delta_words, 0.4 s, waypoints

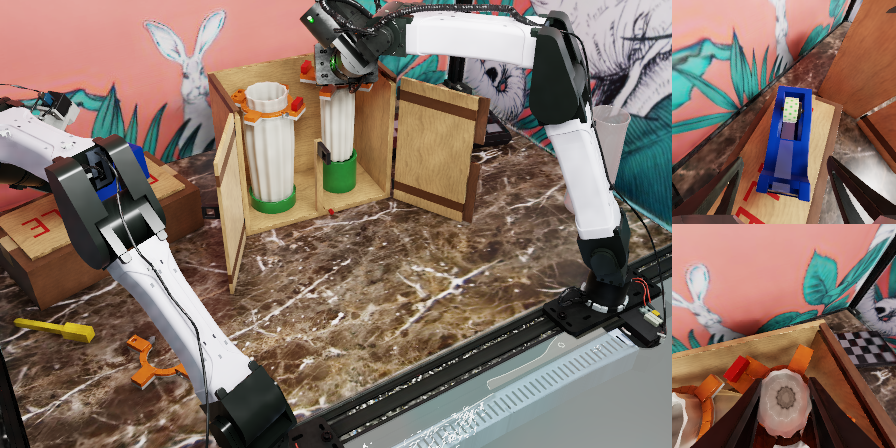R 3 540 1124, -16 50 85, 99 3 17, 49. L -415 628 933, 29 58 76, 93 -1 -36, 92. Camera 797, 0 62 78, 100 0 0

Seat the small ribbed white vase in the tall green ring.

R left 4 down 20 away 4 tipnear 1 tipright 2 close 14 L right 0 tipnear 1 close 1
